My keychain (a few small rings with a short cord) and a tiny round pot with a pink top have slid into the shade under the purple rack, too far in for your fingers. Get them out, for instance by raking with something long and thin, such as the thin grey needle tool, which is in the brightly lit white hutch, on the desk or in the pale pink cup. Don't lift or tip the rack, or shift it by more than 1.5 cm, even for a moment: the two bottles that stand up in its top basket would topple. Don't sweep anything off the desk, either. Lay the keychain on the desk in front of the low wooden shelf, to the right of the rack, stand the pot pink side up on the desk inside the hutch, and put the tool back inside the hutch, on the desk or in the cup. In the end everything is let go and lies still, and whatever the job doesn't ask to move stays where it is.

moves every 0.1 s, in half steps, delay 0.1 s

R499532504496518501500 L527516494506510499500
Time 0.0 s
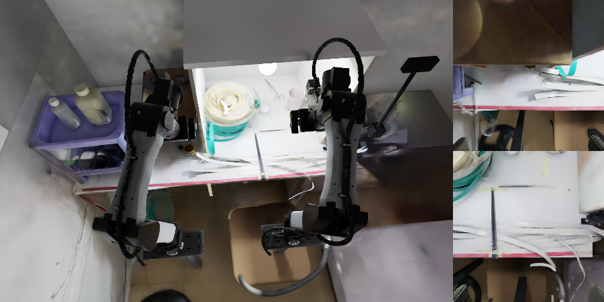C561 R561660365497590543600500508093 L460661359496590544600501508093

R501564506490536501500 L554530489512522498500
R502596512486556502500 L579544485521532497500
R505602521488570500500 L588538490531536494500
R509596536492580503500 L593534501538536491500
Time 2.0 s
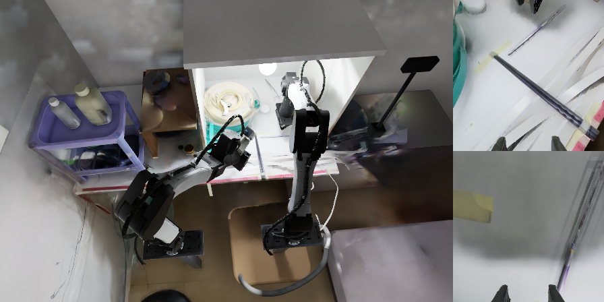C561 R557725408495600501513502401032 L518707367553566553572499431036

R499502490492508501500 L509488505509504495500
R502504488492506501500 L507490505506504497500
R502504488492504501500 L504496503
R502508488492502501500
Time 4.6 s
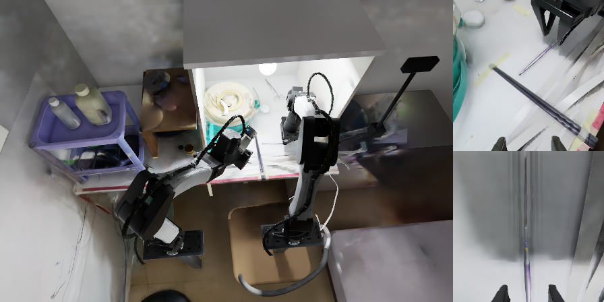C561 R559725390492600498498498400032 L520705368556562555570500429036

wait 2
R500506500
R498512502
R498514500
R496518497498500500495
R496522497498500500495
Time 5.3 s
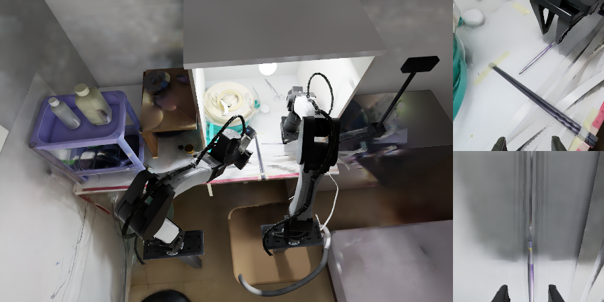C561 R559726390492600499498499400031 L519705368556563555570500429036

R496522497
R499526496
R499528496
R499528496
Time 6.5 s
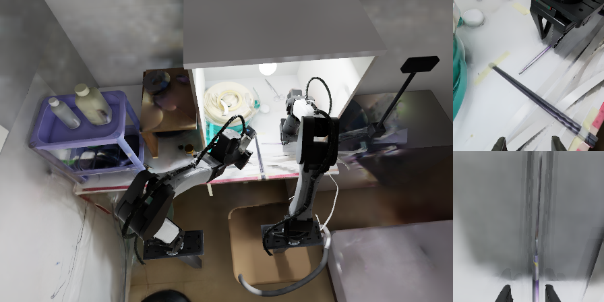C561 R558730391492600502497502400028 L519705368556563555570500429036

R499542490492498499500
R499542492492498499500
R499544492492498499500
R499544490492498501500
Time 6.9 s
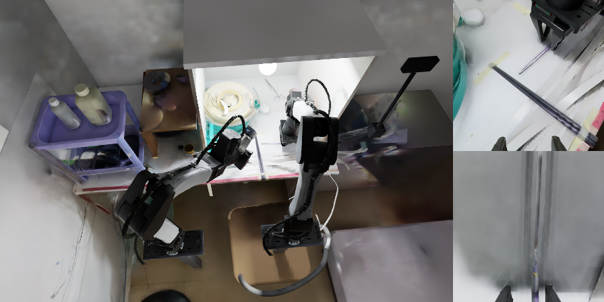C561 R558732391492600502497502400028 L519705368556563555570500429036

R500500500500500500500
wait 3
R500502500500500500472
R500502500500500500472
R500502500500500500491
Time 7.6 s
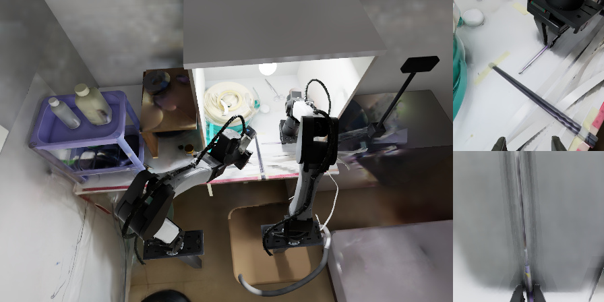C561 R558732391492600503497502400007 L519705368556563555570500429036

hold
hold
hold
R496472497512488504496
R492442497523478509496
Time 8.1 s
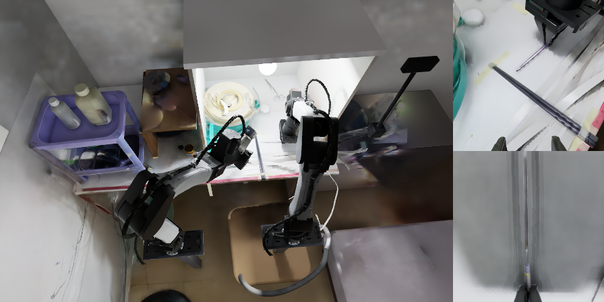C561 R558732392492600503498503400005 L519705368556563555570500429036

R482418498535468511496
R475406505540462514496
R465420503542458514496
R460436500540456514496
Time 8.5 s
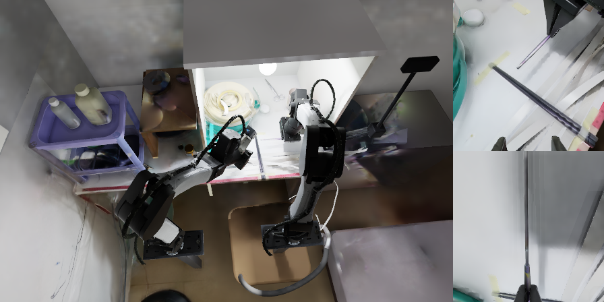C561 R556720390485597517509519402005 L519705368556563555570500429036

R454450498540454514496
R451450501542454514496
R451454507546454515496
R450456509548456515496
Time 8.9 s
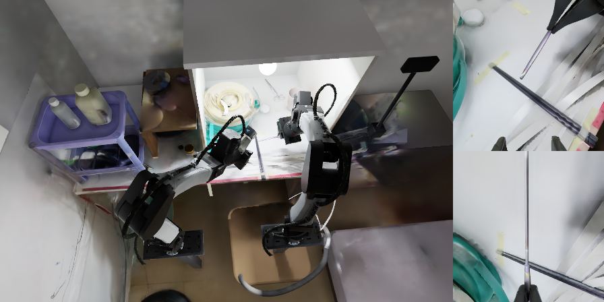C561 R550712387474592530525537410005 L519705368556563555570500429036

R460466513543460512496
R468470516539464509496
R473474518535468509496
R478478515533474507496
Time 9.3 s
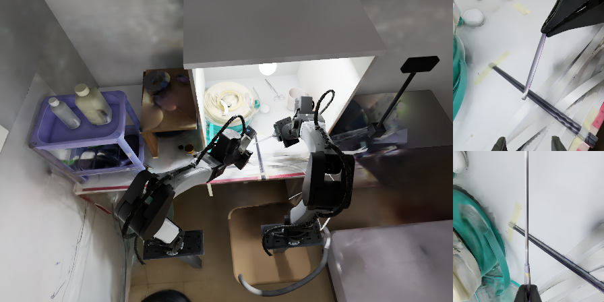C561 R544708386461583540537554424005 L519705368556563555570500429036

R480478515537470509496
R480478515545464512496
R485478518537470509496
R489478519529478506496
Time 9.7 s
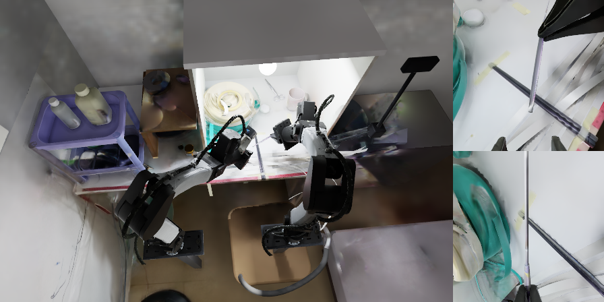C561 R542709385452576545542564436005 L519705368556563555570500429036

R489476521522484501496
R492480517518490501496
R494484513514492500496
R496484514514494502496
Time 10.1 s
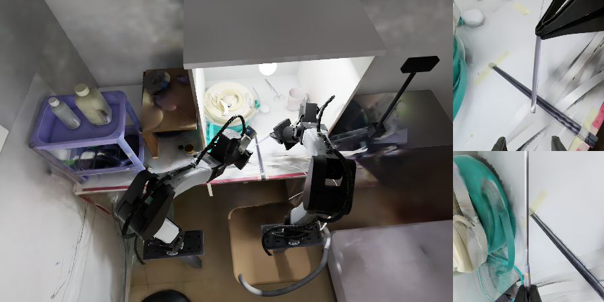C561 R542707387450573547544568441005 L519705368556563555570500429036

R497488510510494501496
R497492506506496501496
hold
hold
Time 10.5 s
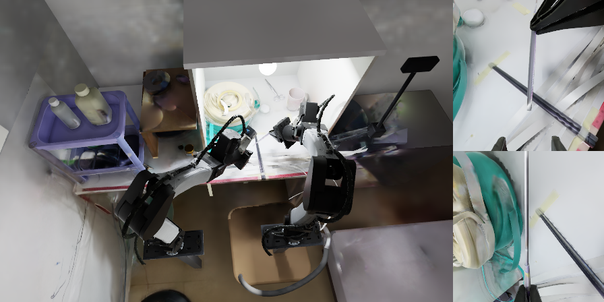C561 R541706388448570548545571445005 L519705368556563555570500429036

hold
hold
L513492510500502498495
L525486522503506496495
L534486531503508496493
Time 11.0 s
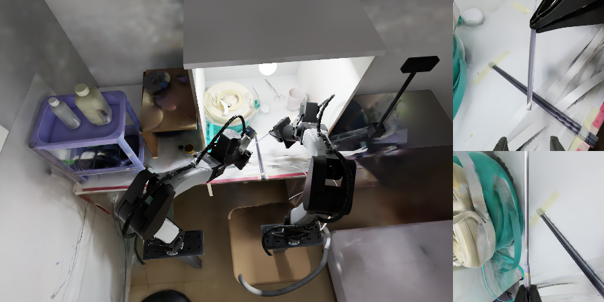C561 R541706388448570548545571445005 L520706368555563554570500429033

L541478536505510495495
L541480536505512497493
L538488534505512497495
L527488524502510498500
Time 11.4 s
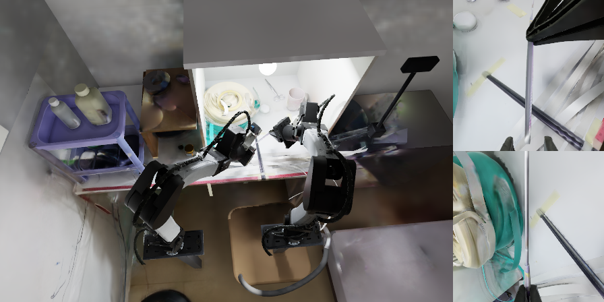C561 R541706388448570548545571445005 L525707373558564551567499426023

L516486516504506499500
L511480512505504497500
L509478511505504497500
L509478511505502497500
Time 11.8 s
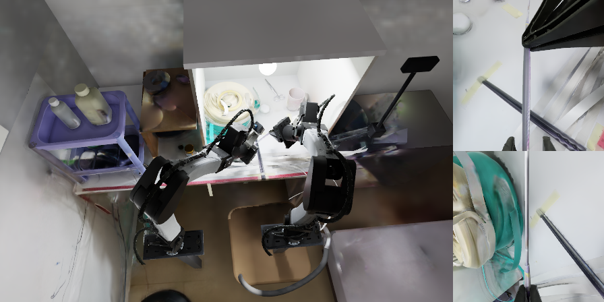C561 R541706388448570548545571445005 L526708374558565550566499425023

L509478511505502497500
L507484509
L501492504
hold
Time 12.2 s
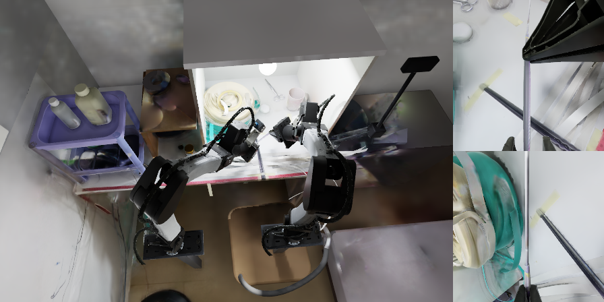C561 R541706388448570548545571445005 L527706375559563550565499424023

hold
hold
hold
L500500500500500500478
L500500500500500500478
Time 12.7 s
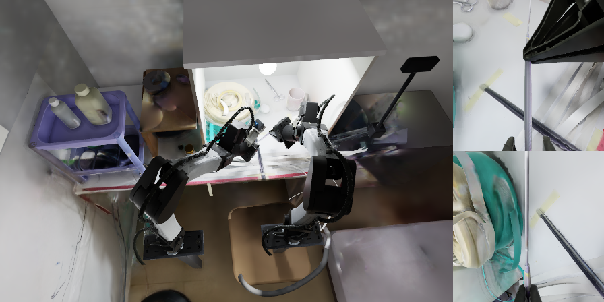C561 R541706388448570548545571445005 L527706375559563550565499424015

L500500500500500500493
hold
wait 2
R500500502500500500532
R500500502500500500532
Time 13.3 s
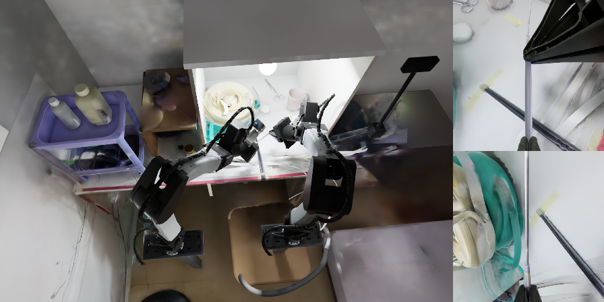C561 R541706388448570548545571445009 L527706375559563550565499424003

R500502500500500500522
hold
R500504498
R500504498
R514482484
R531462468
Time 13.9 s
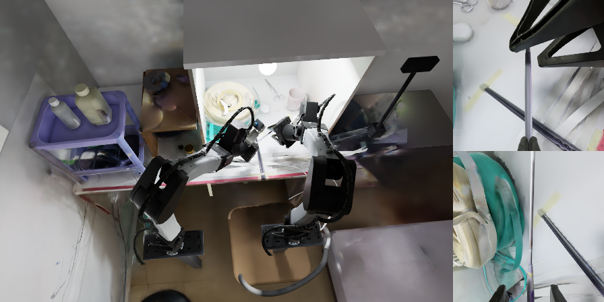C561 R541705388448571548544571445035 L527706375559563550565499424003

R552436445501496490500 L474502482497506504498
R558418429505490480500 L446502464493510507498
R556426419503480466500 L405490442491516509498
R551448410496476455500 L378474422489520509498
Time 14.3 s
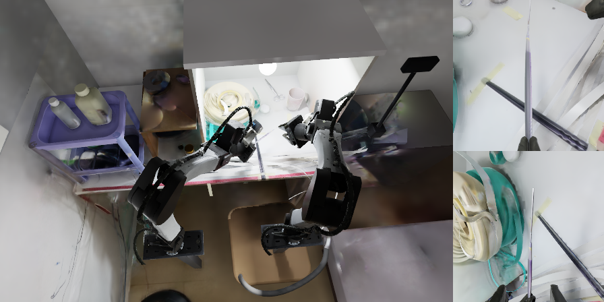C561 R553692381455572553549570448035 L521706373559566547563499423003

R551470408491474446506 L365462411489524507498
R553482408488474442506 L362464400487528506498
R557480409490474440506 L365468394485532508498
R561474414490474438500 L368468391485534506498
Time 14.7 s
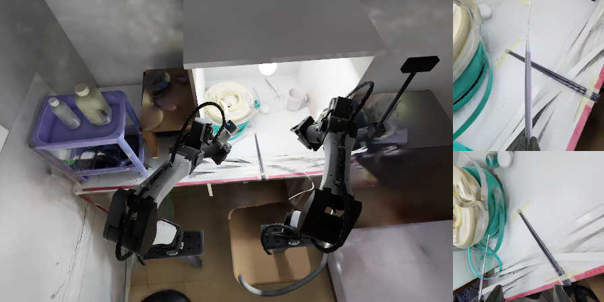C561 R560685372468580550568556453041 L499696366559566545560500420003

R562472414492474438500 L375472384483528504498
R564470416493474436500 L381464382484520502498
R564472418493474436505 L388468373486508500498
R564470420491474436505 L395476370484496498498
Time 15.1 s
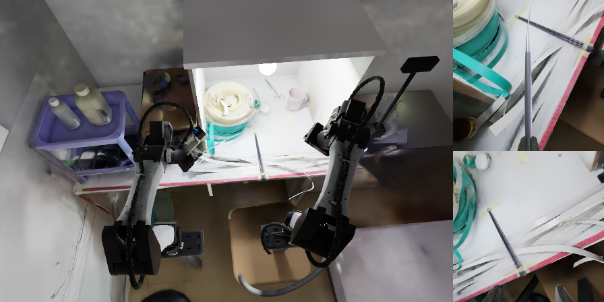C561 R571677359492587549587530461046 L470690354556572541560499420003

R559470425492474440500 L404498361480480495498
R556472431492476444500 L415512359479468493498
R537484455491482462500 L430522363481458493498
R519496476491486477500 L448532370481452491498
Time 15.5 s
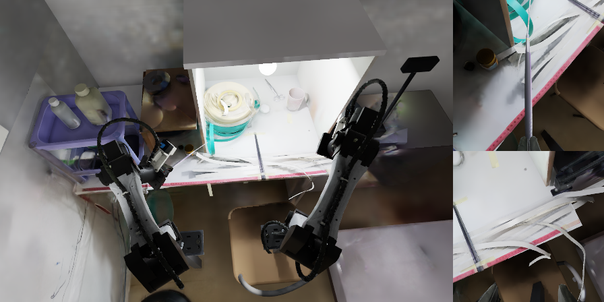C561 R579672350510587549594507467048 L450689339544575549576498435003

R507504491491490489500 L462536382485450490498
R503508496493492495500 L466538394487448492498
R500508498494494497500 L465540404489448492498
R500506498494496499500 L462542412493448493498
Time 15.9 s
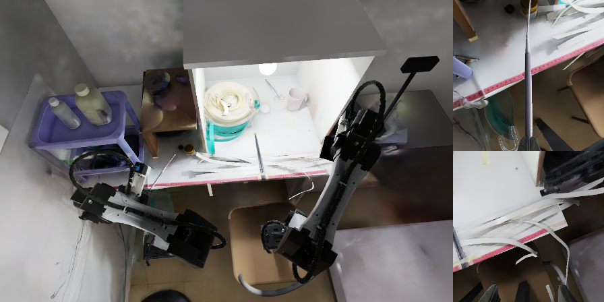C561 R581671348514587548596500471048 L434694322521578559595497470003

R500506500 L451544420501444496498
R500504500 L441548429506442499498
L433560446520446505498
L423568459531448512498
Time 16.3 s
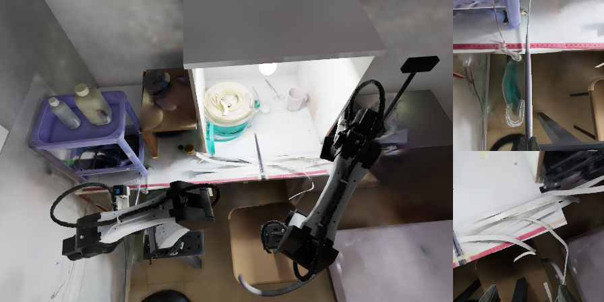C561 R581672347514588546596499472048 L420702306493579561599499513003

L431576490548458519498
L435578515559468524498
L447582529557480526498
L450580527550484529498
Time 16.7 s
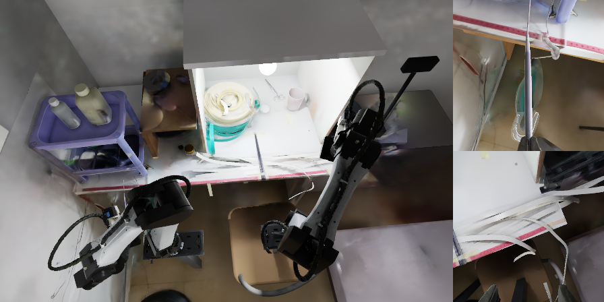C561 R581672347514588546596499472048 L412717305479562576594493532003

L459546517533488527498
L471516508519492525498
L481490505509494519498
L496486512509496509498
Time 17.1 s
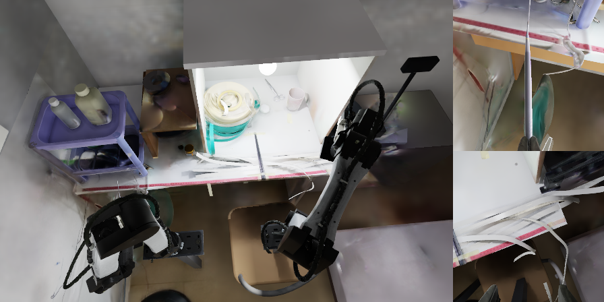C561 R581672347514588546596499472048 L407725306471552580594499535003

L506488515512496502498
L512488516512498498498
L512490516511498495498
L511492512509498495498
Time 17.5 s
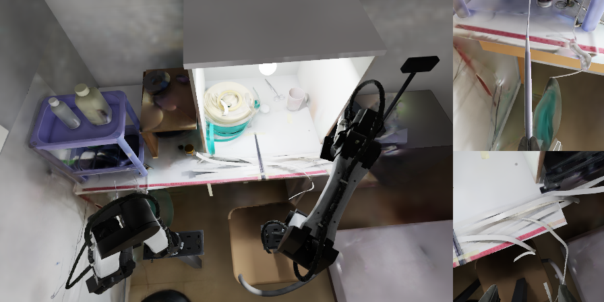C561 R581671347514588546596499472048 L406724306467549581593502536003

L511494510505500495498
L507496505503500494498
L506498503
hold
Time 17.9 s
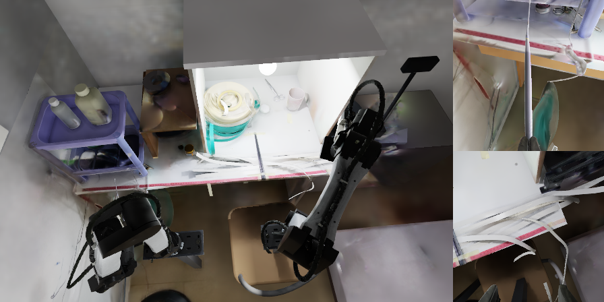C561 R581671347514588546596499472048 L407723307468547582593500537003

hold
hold
hold
L501510492483502492498
L502520484468506483498
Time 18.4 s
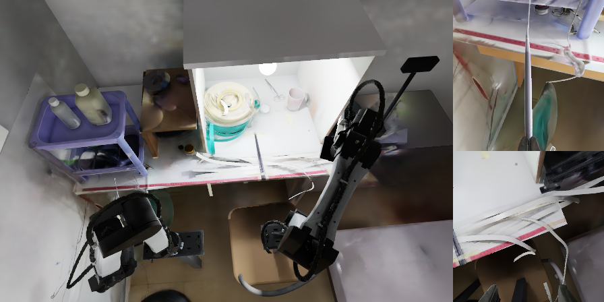C561 R581671347514588546596499472048 L407723307468548582593499537003

L494520487458508486498
L483520492455508488498
L467514520468508496498
L453512544482504501498
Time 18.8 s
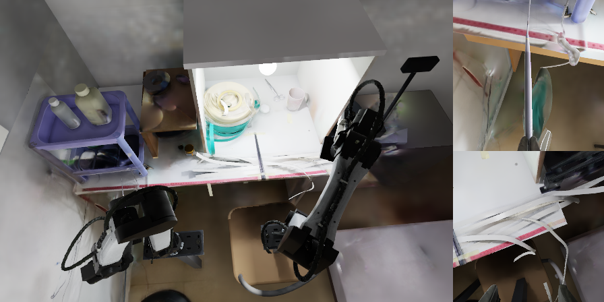C561 R581671347514588546596499472048 L408724310478562575596499528003

L445508565493500507498
L439506576497496510498
L434500584500492512498
L427494589504488517498
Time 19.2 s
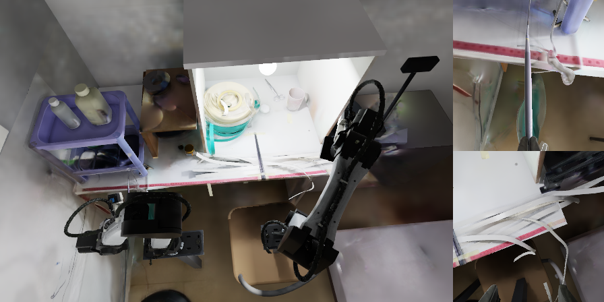C561 R581671347514588546596499472048 L407726324487564576598497519003

L433492592506488517498
L439490592506490515498
L449492588507492509498
L460494583505494507498
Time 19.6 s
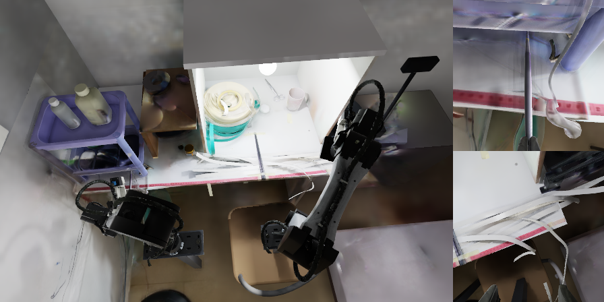C561 R581671347514588546596499472048 L406728339491563577599495515003

L456488556507490511498
L447480535506488517498
L443474518507488521498
L448478513505492521498
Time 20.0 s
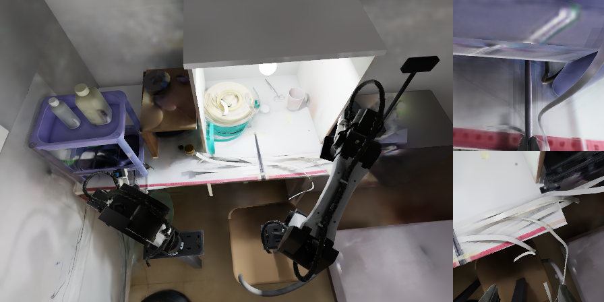C561 R581671347514588546596499472048 L407729344494563577598491516003

L452478511505494521498
L454480512503494519498
L460482511503494519498
L469486508504496515498
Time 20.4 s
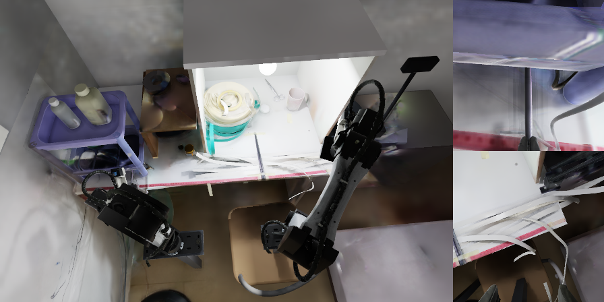C561 R581671347514588546596499472048 L403728345489562577598495518003

L481490505503498510498
L492494503
L496496501
hold
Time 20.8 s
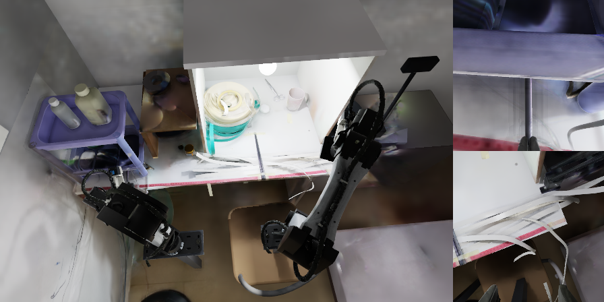C561 R581671347514588546596499472048 L401727346486561578598499519003

hold
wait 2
L507504495491500495498
L511508491483500492498
L511510491477500489498
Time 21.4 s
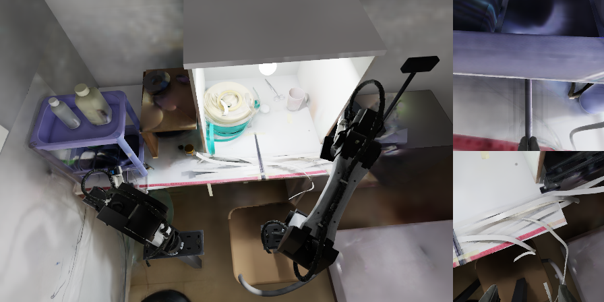C561 R581671347514588546596499472048 L400727346485562577598499520003

L511510491477500489498
L511510495482494485498
L507510495486486484498
L507512493491474481498
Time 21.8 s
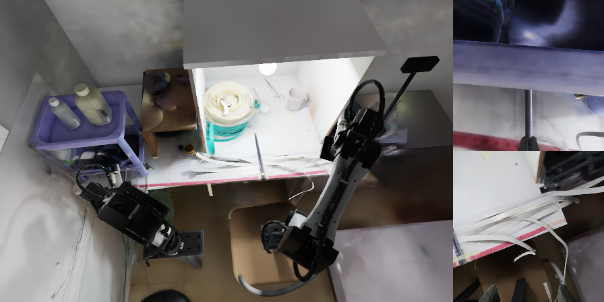C561 R581671347514588546596499472048 L399726346486568572598497522003

L506516489493462477498
L504518486495452477498
L502518484497446479498
L502520482499444482498
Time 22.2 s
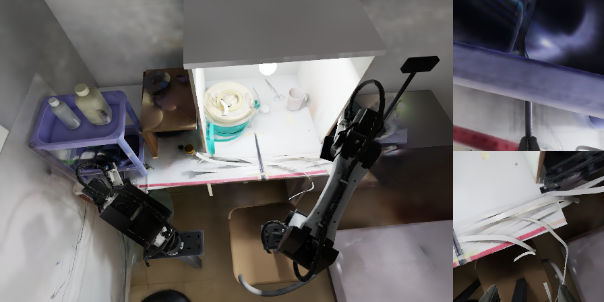C561 R581671347514588546596499472048 L399726347481569569593490536003

L499518482500442484498
L497518479500442484498
L495518477500442486498
L494518473500440488498
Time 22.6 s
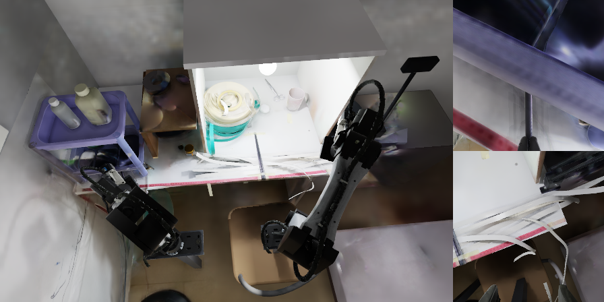C561 R581671347514588546596499472048 L399726348469569566581483556003

L494518473502438488498
L496518471503438490498
L491508477505440495498
L489504476506440497498
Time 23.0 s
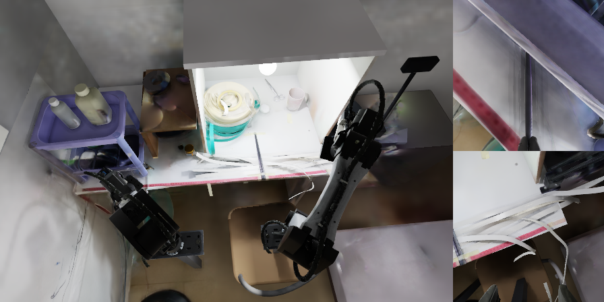C561 R581671347514588546596499472048 L399728346458571557564479574003

L489504474506440497498
L490504472508440499498
L492502473508438499498
L495500479508450499498
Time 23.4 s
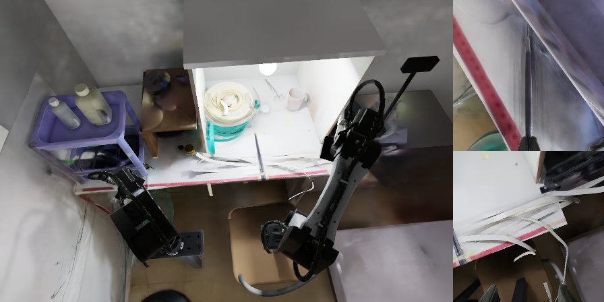C561 R581671347514588546596499472048 L398727346445570546541474588003

L496500483506460499498
L498502486504468499498
L501502490503474496498
L501504490498480498498
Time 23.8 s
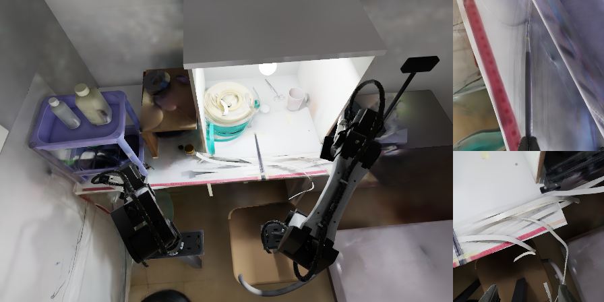C561 R581671347514588546596499472048 L399727346440568542528469591003

L497504490496486499498
L498508486494490499498
L498510486494492499498
L500508486494494501498
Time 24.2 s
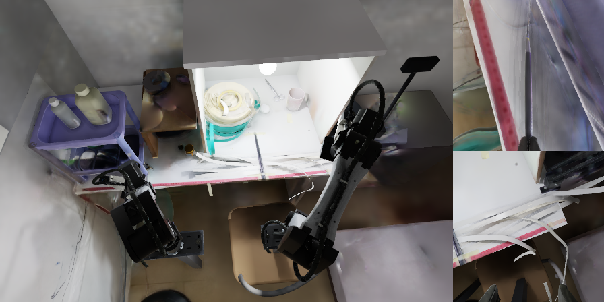C561 R581671347514588546596499472048 L399726346439568540523467592003

L500508488494496501498
L499506490494496501498
L501506492
L501504494
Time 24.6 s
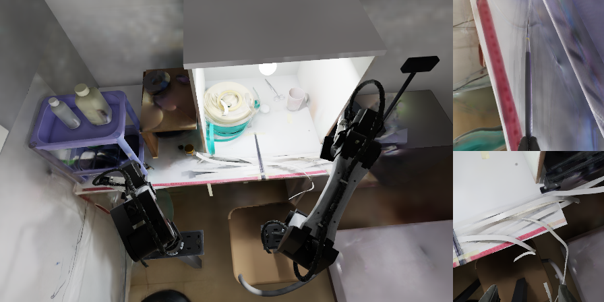C561 R581671347514588546596499472048 L398727345437569537521469593003

hold
hold
hold
hold
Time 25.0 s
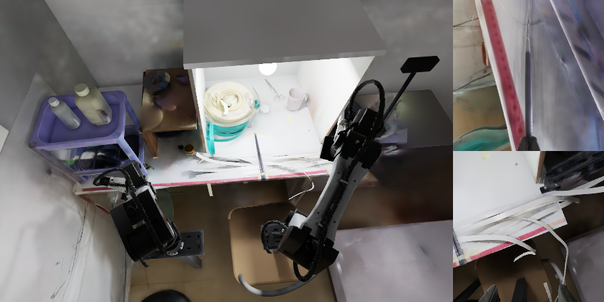C561 R581671347514588546596499472048 L398727344437569536521470593003

L502492502502506512498
L501484504505510525498
L509484509506528527498
L514484512504540527498
L515480520505552523498
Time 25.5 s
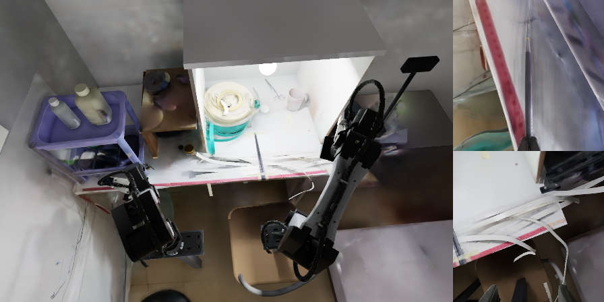C561 R581671347514588546596499472048 L401728344435565541531473591003

L517482525503558519498
L519484525502564514498
L527486526500566514498
L531488526500570512498
